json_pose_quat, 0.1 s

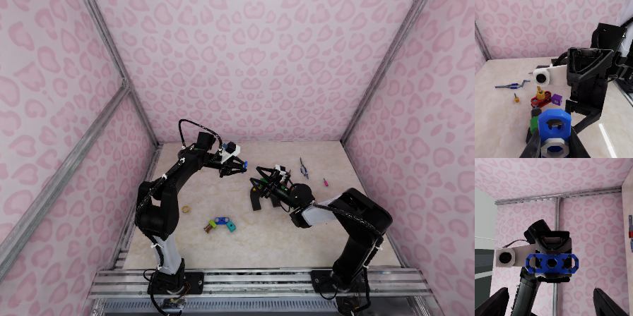R 332 -5 231, 54 81 24, 2 27 -96, 77. L 361 46 245, -8 -97 -25, -100 8 -1, 24. Camera -133 67 872, 66 0 -75, -1 -100 -1
{"right": {"position": [0.332, -0.005, 0.231], "rotation": [0.768, -0.577, 0.216, -0.178], "gripper": 0.077}, "left": {"position": [0.361, 0.046, 0.245], "rotation": [0.449, 0.534, -0.583, 0.418], "gripper": 0.024}}

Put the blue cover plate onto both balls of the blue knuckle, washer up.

{"right": {"position": [0.327, -0.014, 0.222], "rotation": [0.721, -0.628, 0.232, -0.176], "gripper": 0.075}, "left": {"position": [0.358, 0.044, 0.256], "rotation": [0.433, 0.555, -0.586, 0.401], "gripper": 0.000}}
